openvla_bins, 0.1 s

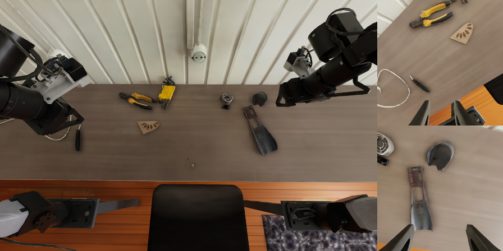R 316 -77 480, -3 25 97, 98 -17 7, 68. L -279 -25 373, 10 12 99, 78 61 -15, 32. Camera 551, 0 -41 -91

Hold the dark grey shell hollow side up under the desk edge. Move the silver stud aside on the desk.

124 128 134 126 127 127 188 133 130 130 127 130 133 84
